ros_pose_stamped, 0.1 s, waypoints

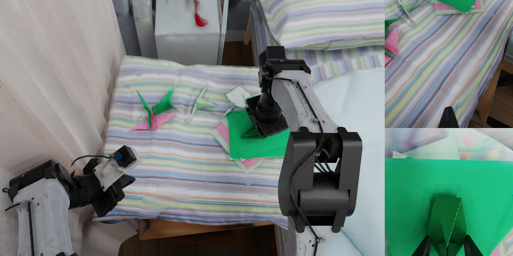R 430 -163 29, 0 0 -100, -95 -32 -1, 38. L 288 158 96, 35 -62 -71, -87 -49 0, 0. Camera 71 34 793, 44 -3 -90, -5 -100 0
right_pose: {position: {x: 0.4297, y: -0.1632, z: 0.0287}, orientation: {x: -0.811, y: 0.585, z: -0.001, w: 0.002}}
right_gripper: {position: 0.0384}
left_pose: {position: {x: 0.2880, y: 0.1582, z: 0.0959}, orientation: {x: 0.796, y: -0.469, z: 0.330, w: 0.193}}
left_gripper: {position: 0.0000}

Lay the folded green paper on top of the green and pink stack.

right_pose: {position: {x: 0.4286, y: -0.1626, z: 0.0232}, orientation: {x: -0.811, y: 0.585, z: -0.002, w: 0.002}}
right_gripper: {position: 0.0365}
left_pose: {position: {x: 0.2879, y: 0.1575, z: 0.0955}, orientation: {x: 0.797, y: -0.467, z: 0.329, w: 0.196}}
